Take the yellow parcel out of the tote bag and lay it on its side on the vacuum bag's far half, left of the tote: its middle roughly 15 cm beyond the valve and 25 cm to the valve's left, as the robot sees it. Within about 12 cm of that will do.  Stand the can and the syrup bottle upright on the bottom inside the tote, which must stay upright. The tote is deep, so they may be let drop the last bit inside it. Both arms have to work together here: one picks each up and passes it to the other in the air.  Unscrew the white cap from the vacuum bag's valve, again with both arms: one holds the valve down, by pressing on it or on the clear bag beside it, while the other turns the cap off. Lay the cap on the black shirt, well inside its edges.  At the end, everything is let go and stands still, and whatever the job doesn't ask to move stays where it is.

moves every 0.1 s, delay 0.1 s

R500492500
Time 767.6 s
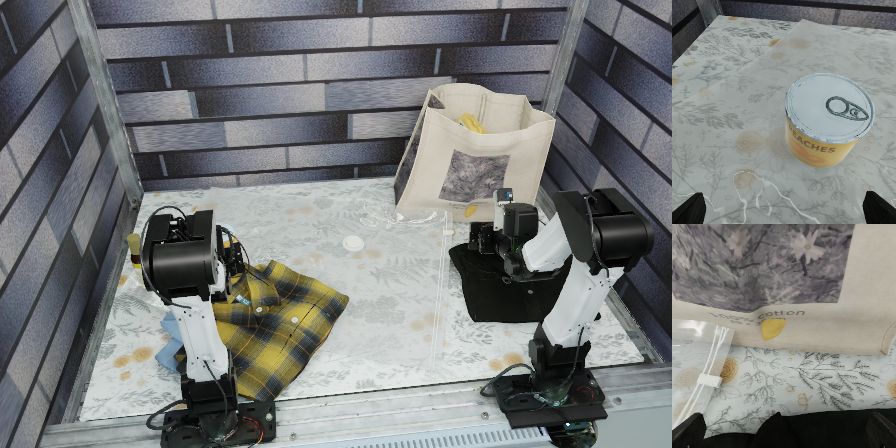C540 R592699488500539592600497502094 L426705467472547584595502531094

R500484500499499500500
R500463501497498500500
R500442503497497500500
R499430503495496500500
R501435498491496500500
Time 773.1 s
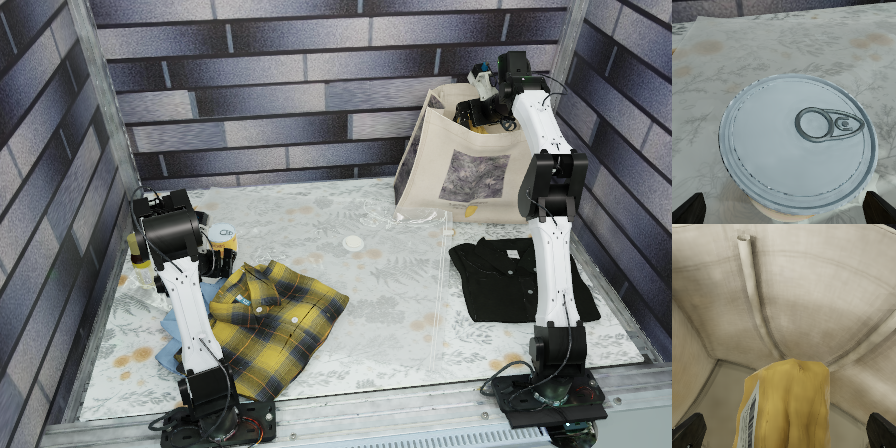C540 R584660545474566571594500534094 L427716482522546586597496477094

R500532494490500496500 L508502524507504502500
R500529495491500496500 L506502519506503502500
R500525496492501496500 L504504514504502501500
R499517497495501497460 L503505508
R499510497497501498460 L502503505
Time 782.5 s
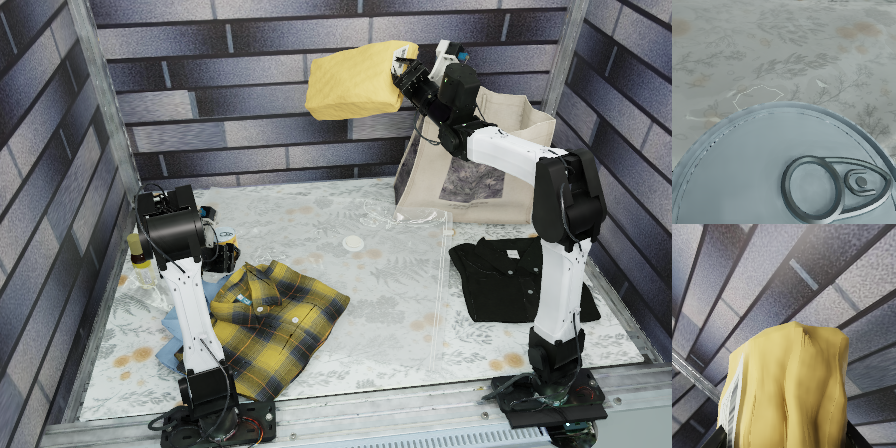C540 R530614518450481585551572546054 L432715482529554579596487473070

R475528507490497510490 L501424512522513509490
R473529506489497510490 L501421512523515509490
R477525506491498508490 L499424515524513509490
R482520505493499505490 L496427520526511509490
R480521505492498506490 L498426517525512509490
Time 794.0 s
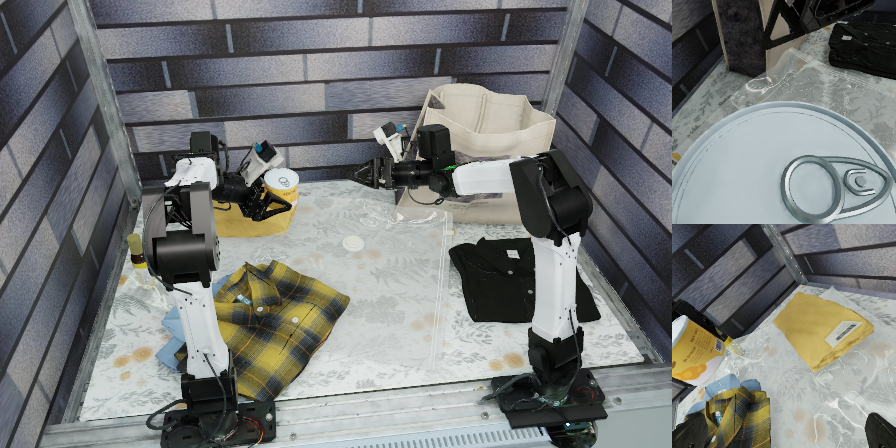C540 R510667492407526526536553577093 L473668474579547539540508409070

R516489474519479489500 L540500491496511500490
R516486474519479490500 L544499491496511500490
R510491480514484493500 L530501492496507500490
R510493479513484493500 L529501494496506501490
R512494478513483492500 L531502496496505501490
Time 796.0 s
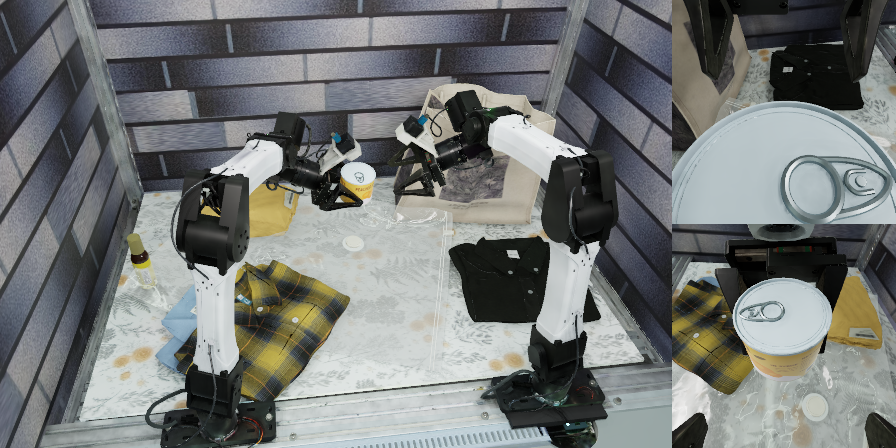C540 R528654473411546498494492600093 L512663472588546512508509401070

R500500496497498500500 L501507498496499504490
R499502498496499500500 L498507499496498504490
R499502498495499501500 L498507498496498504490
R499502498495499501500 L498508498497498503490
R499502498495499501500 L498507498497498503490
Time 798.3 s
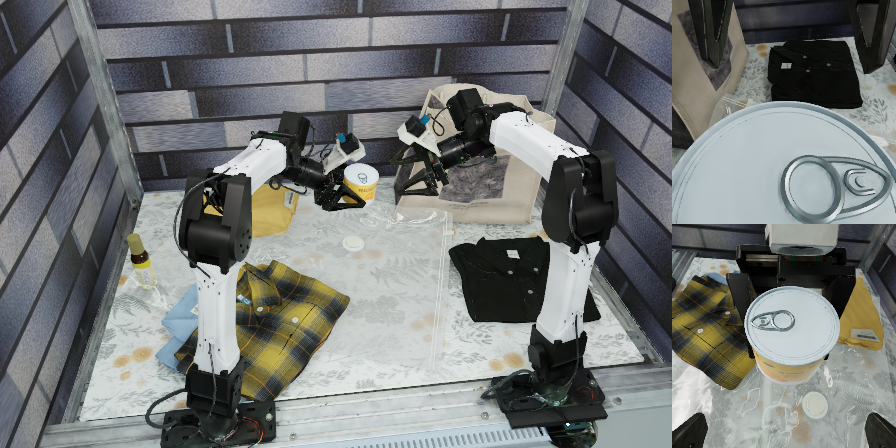C540 R529653472412547497491491599093 L513664472586549511509507401070

R497502500496499501500 L500502499
R497502500496499501500 L500502499
R497502501496500501500 L500502499
R497503501496500501500 L500502499
R497503501496500501500 L500502499
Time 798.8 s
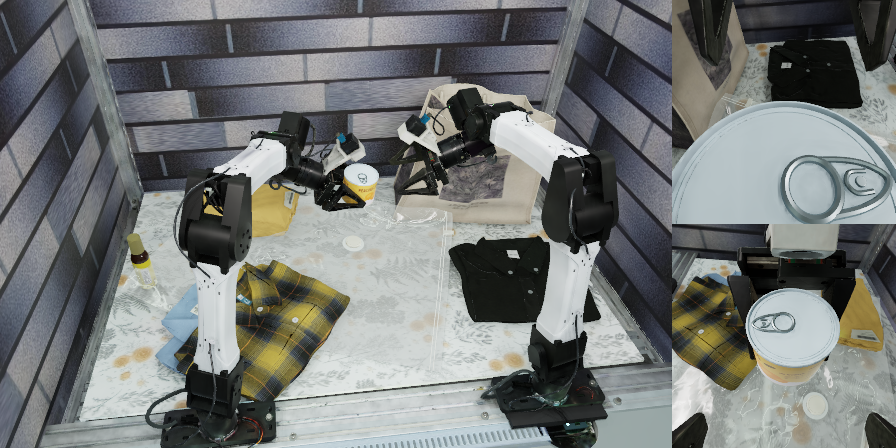C540 R529653472412547497491491599093 L513665472586549511509506401070

R489503501496499501500 L500502499
R481503501496499501500 L500502499
R471503501497500501494 L500502499
R465504502497500501494
R465507504496501500500
R473510507496502498500
R478511509496503498500
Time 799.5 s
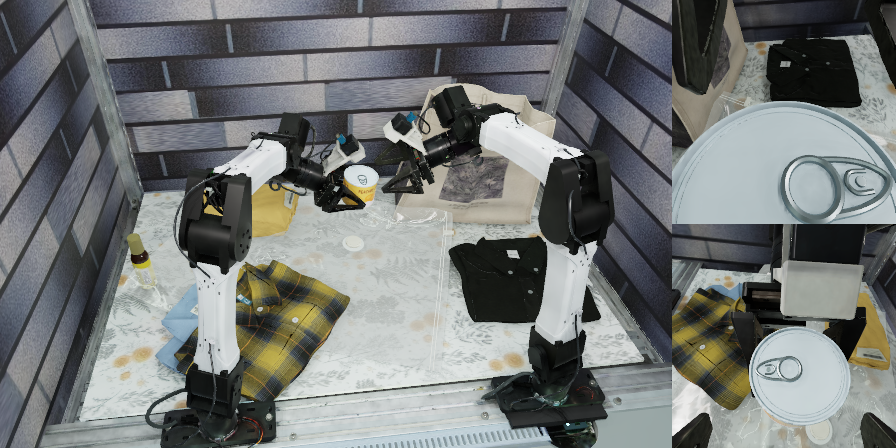C540 R520651469411545494489491599087 L513665472586549511509506401070

R481510509497503498500
R482508508498503498500
R482508507498502498500
R483509507498502498500
R486510507497502498500
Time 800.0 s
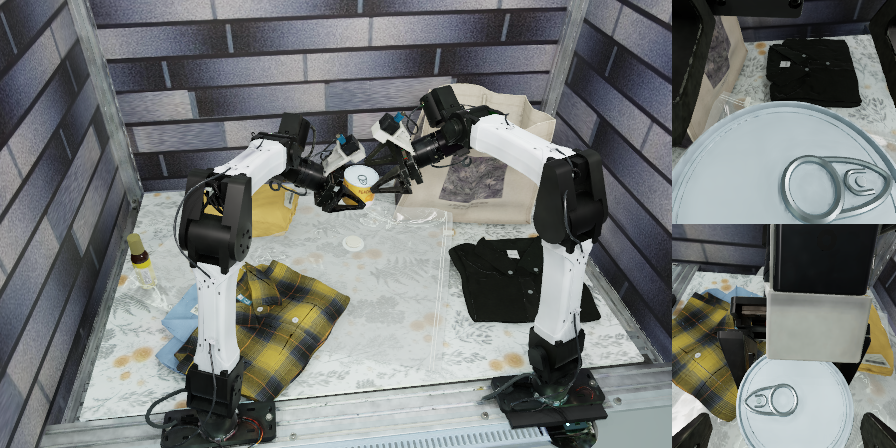C540 R515651470411545495490492599087 L513665472586549511509506401070

R486510507497502498500
R486510506498502498500
R486509506498502498500
R489509505498502498500
R491510506498502498500
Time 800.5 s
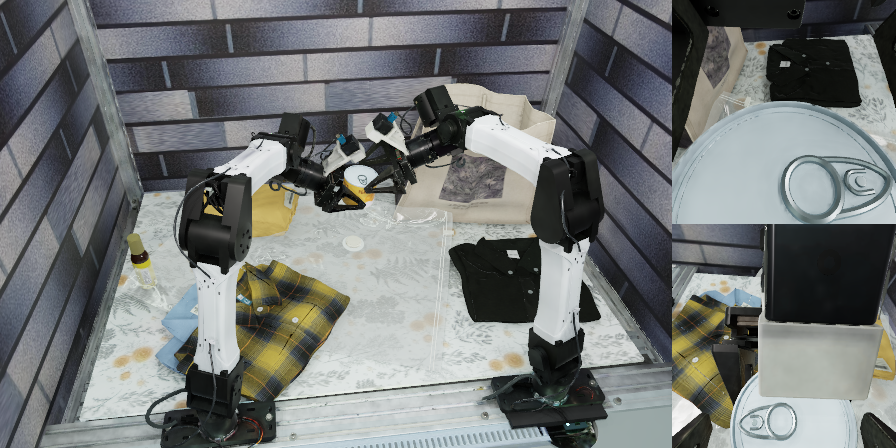C540 R512651470411545495490492599087 L513665472586549511509506401070

R492510507498502498500
R493510506498502498500
R493510506498501498500
R493510506498501498500
R492510505498501498500
R493510505497501498500
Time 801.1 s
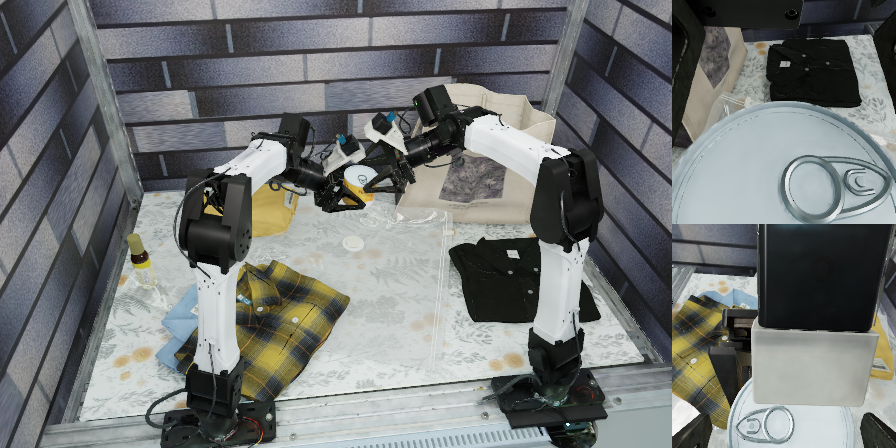C540 R512651470411545495491492599087 L513665472586549511509506401070

R493510505498501498500
R493510505497501498500
R493511504497501498500
R493510504497501498500
R493511504497501498500
R493511504497501498500
R493511504497501498500
R493510504497501498500
R493511504497501498500
R494509504
R495506504
R495505503
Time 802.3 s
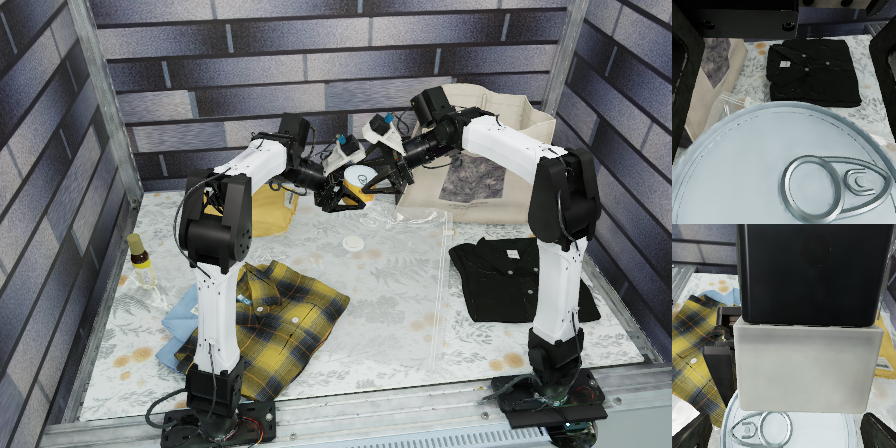C540 R511652471411546495491493599087 L513665472586549511509506401070

R496506503
R496506503
R496506503
R496506503
R496506503
R496506503
R496505503
R497503502
R498501501
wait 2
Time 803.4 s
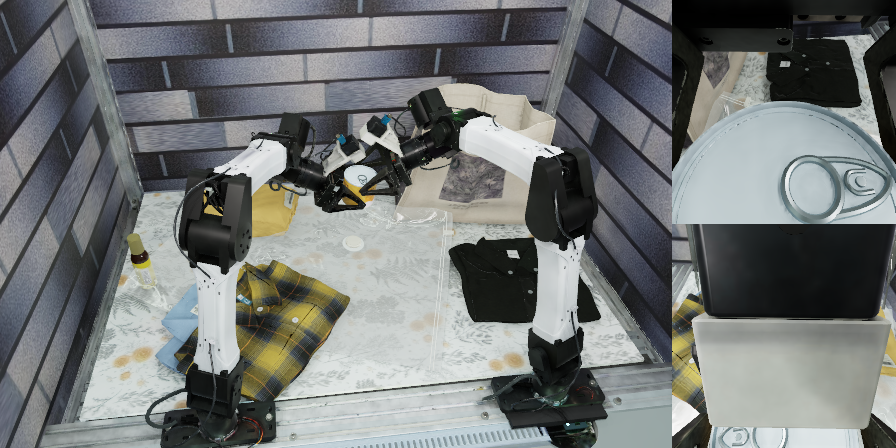C540 R510654471412547495491495599087 L513665472586549511509506401070

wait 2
R500499500501500500460
R500500500501500500460
R500499501501500500460
R500500501501500500460
R500500501501500500460
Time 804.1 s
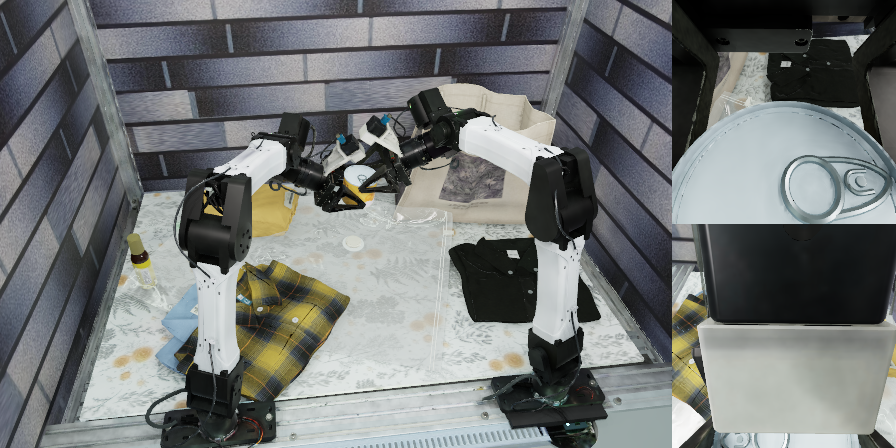C540 R510654471412547495491495599072 L513665472586549511509506401070

L500500499500501500520
L500500499500501500520
L500500499500500500518
R500496499
R500493497
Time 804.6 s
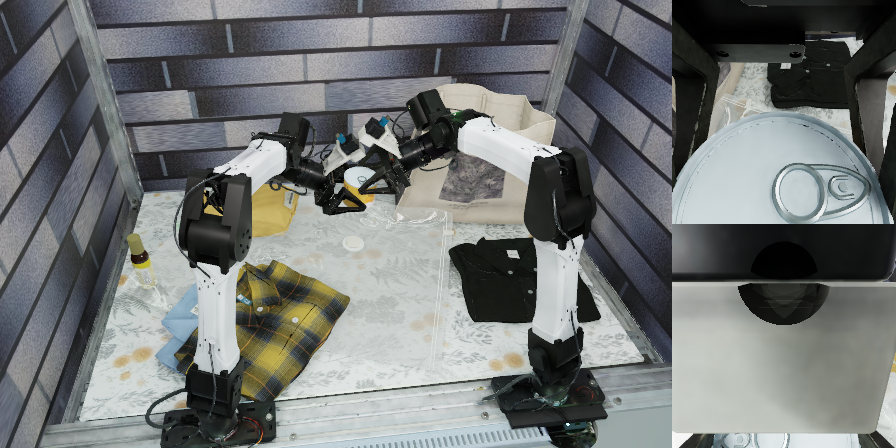C540 R510655472413549496492495600072 L513665472587549511509507401088

R500493497 L499502498
R504491497 L491503497
R509488498 L485504497
R517482499501501503490 L471504495
R523476500502502503490 L458505494
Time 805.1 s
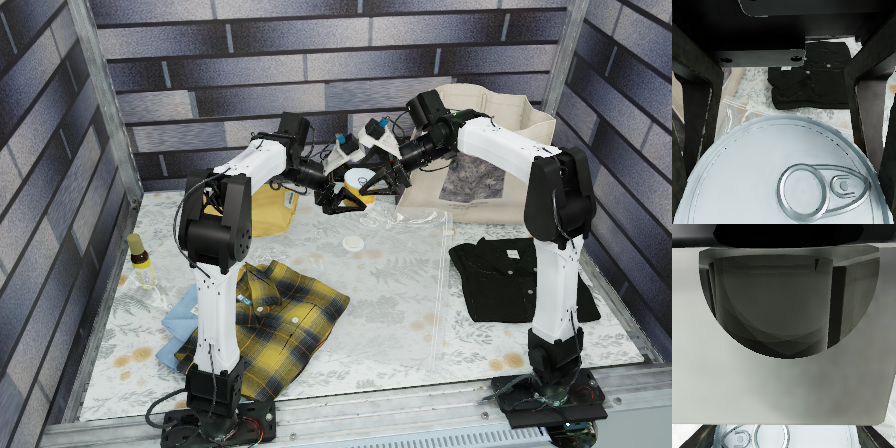C540 R511656472413549495492497600072 L513664472587548511508508401088

R524472501503503504490 L458505493497500502500
R525465501504507505490 L458504490497498502500
R523458500505510505490 L459503486496496501500
R522458500505512505490 L461501485496495500500
R524459505504517504490 L457501485496489500500
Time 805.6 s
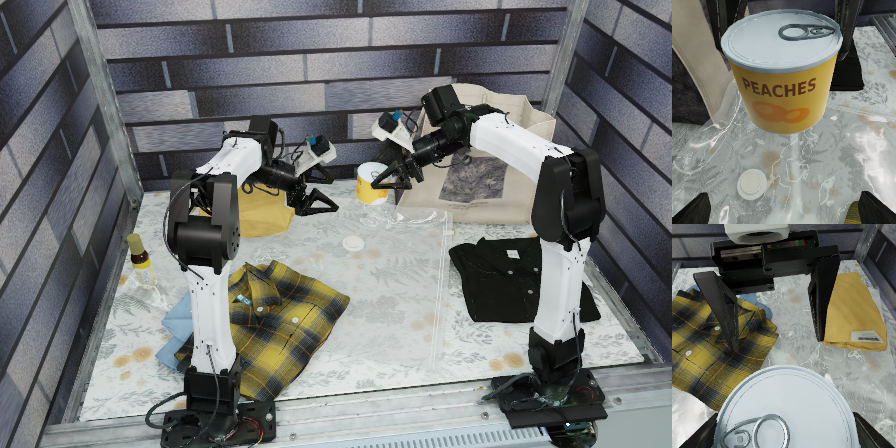C540 R518652474413550502501498600072 L497665472586549515513509401088

R527463511503521504490 L457502485496484500500
R522471511502518503490 L468504487496486500500
R524469513503520503490 L466501493497483500500
R526466514503522503490 L462503497496480501500
R523469511504519503490 L466507498495482501500
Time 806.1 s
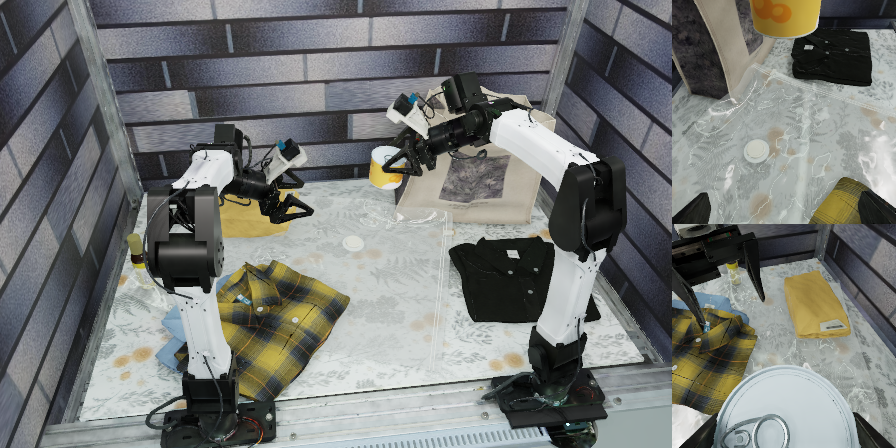C540 R525645477416550520522499598072 L483663465583547529529508405088

R526464512505521504490 L462506498495480501495
R527463514505522504490 L460506498495478501495
R523467512505519504490 L464508498495480502500
R526465514505521503490 L461506498495479502500
R528460515506523503490 L459507497495477502500
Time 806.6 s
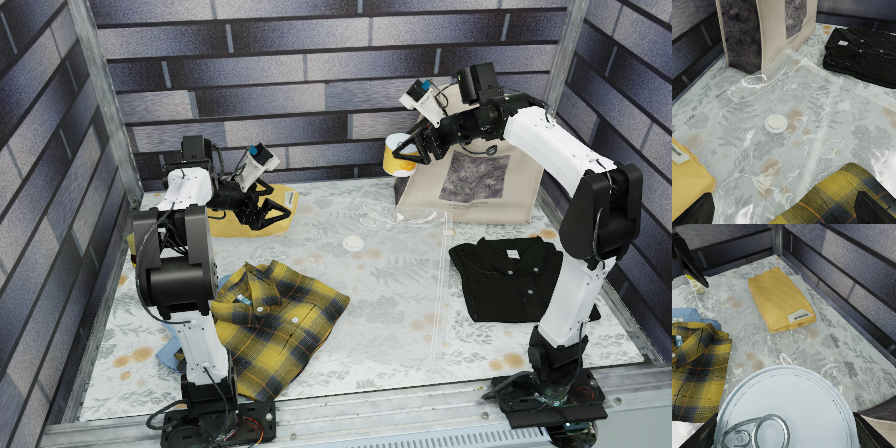C540 R532639481423552537544500590072 L470663463575547546550505414084

R525460513507520504490 L463509498495480501500
R530455514508522504490 L461509497495479501500
R535452515509524504490 L458508497495477501500
R531455513509520504490 L463510497495480501500
R536459517509520503490 L463508496495480501495
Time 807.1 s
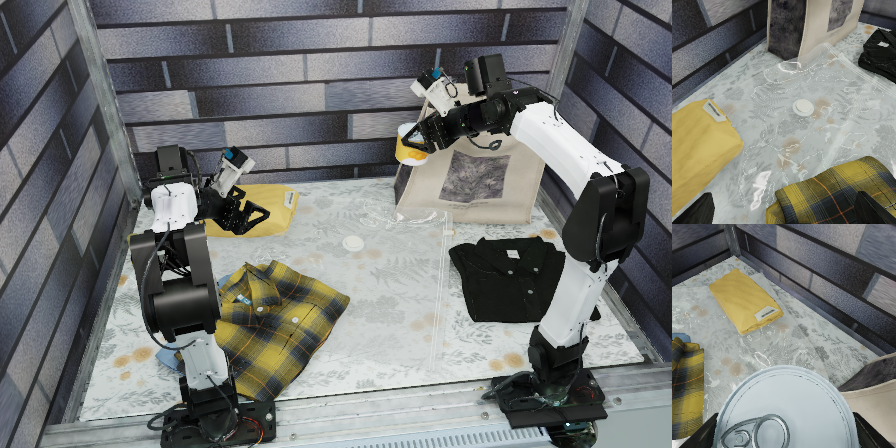C540 R539635487435554553564501577072 L457663460562548562569504428084

R541465520508520503490 L464507497495481501495
R544467522508521503490 L461509496495480500500
R546470525508521503490 L460509495495479500500
R545472526507521502490 L461509495495479500500
R545473528507520502490 L460509495495479500500
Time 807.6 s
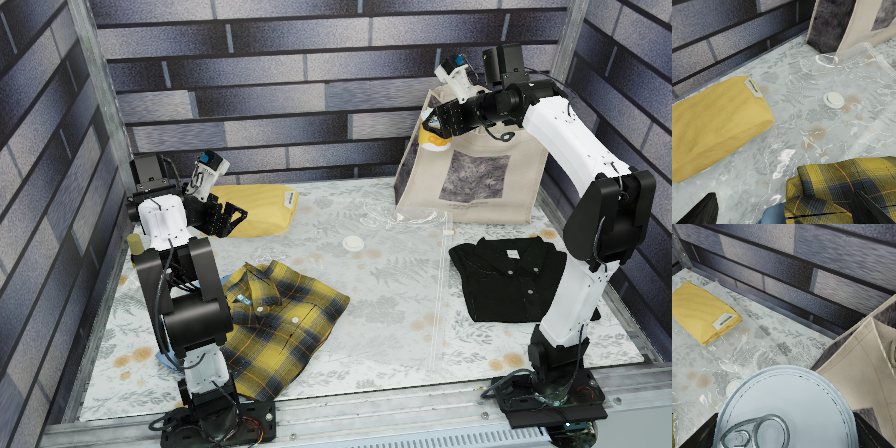C540 R553631494449553567579500561072 L445662457548548573583503444079

R546476531507521502490 L459508495495478500500
R546480531506521502490 L458509494495478500500
R547482531506521501490 L459509493495478500500
R547480531506521501490 L458509493495478500500
R547477531507521501490 L458509493495478500500
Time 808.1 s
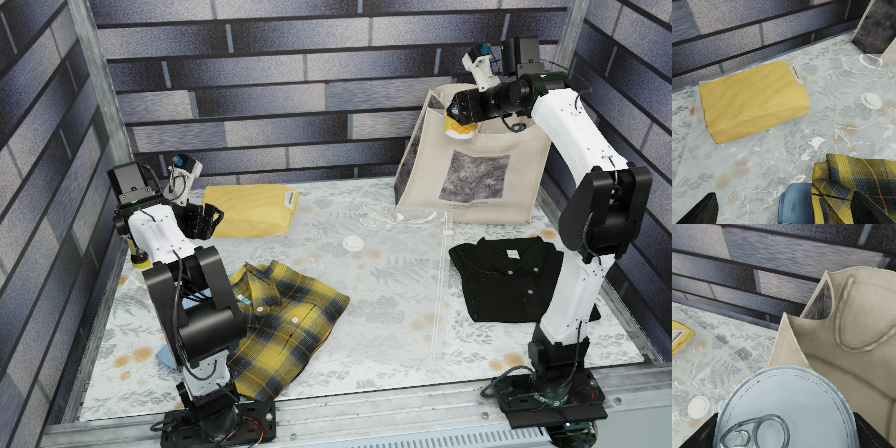C540 R568630505466554577591500541072 L432662455530549582593501464079

R548476530507521501490 L458509493495478500500
R547479530507521500490 L456510492495477500495
R547483530506522500490 L455510491495476500495
R543485528506520500490 L457510491495477500500
R536495529504519500490 L455517491496477500500
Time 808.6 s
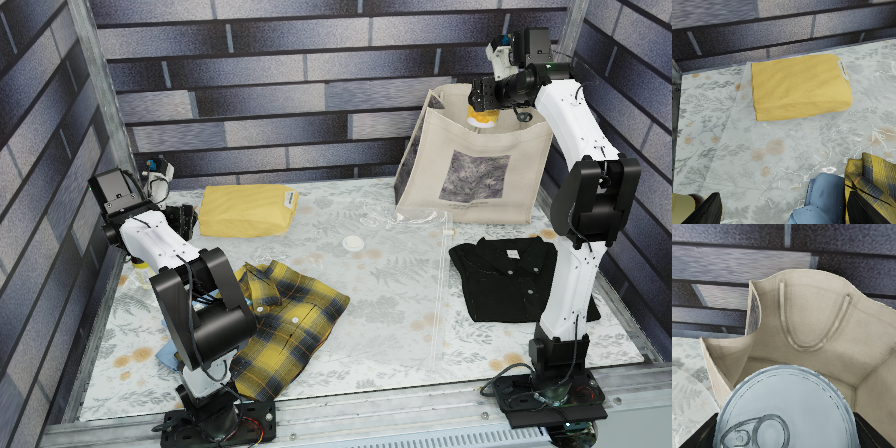C540 R582630516484555582598500519072 L419663452511551585599500487075

R529503530502518500490 L453523490496477500500
R523507530502517499490 L453527489496478500500
R519511530501516499490 L453528490497479500500
R516513528501515499490 L454530492497479501500
R515512529502515500490 L454534492496479500500
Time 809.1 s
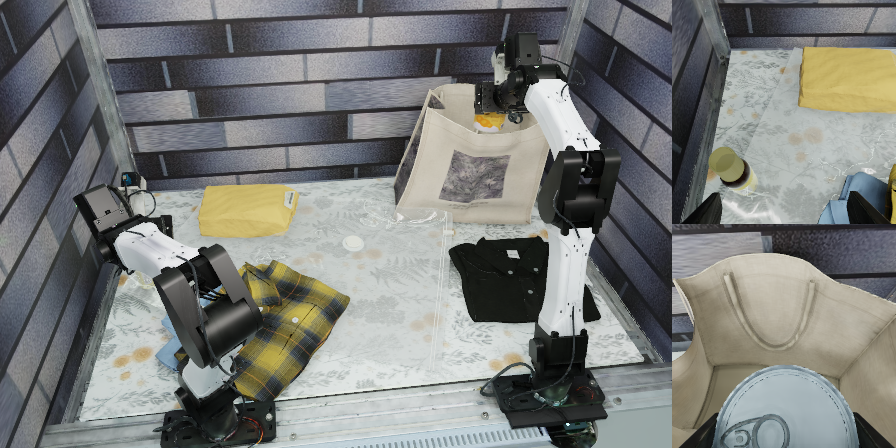C540 R590641527499561579600499502072 L405670448492553584600499510075

R511501520504512500490 L464525494497484500500
R510502520504512500490 L471516495498487501500
R509504521504512499490 L477511496498490502500
R510509527504513499490 L479513495498490501500
R509505521504510499490 L481514495497491500500
